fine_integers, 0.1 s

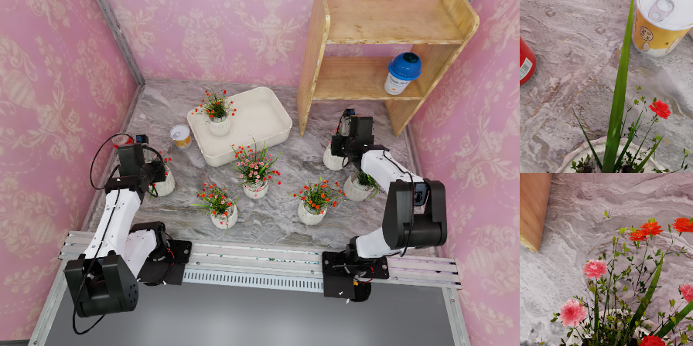R 394 -260 119, 70 8 -71, 12 -99 0, 19. L 246 356 106, 67 13 -73, 20 -98 0, 18. Camera -193 -15 902, 49 2 -87, 7 -100 1
39355,-25971,11903,-28578,-1692,-11799,1942,24629,35571,10603,-28462,-2835,-11253,1797

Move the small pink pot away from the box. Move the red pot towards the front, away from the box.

39611,-26002,12595,-28485,-1694,-12031,5768,24327,35524,10634,-28442,-2806,-11194,5740
